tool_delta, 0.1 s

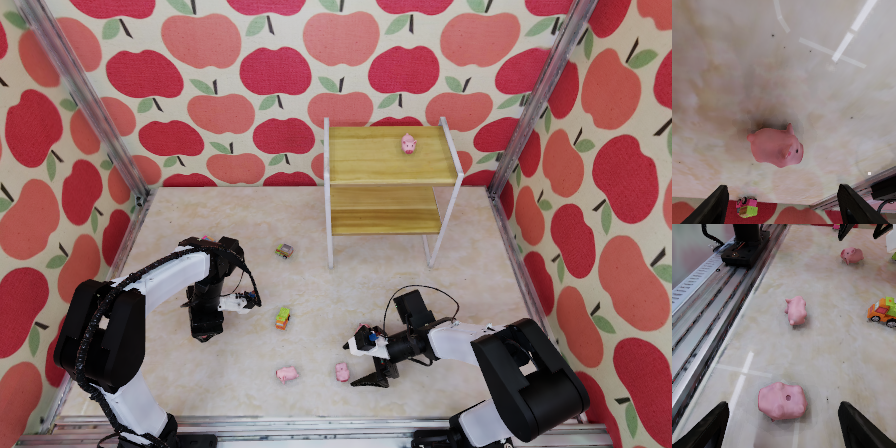R 37 834 272, -87 46 -17, -18 2 98, 79. L -318 826 364, -32 94 -14, 36 -2 -93, 78. Camera 890, 0 78 63, 100 0 0

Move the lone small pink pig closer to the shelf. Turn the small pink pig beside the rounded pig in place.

R502500499500501500501 L495498500501497500501
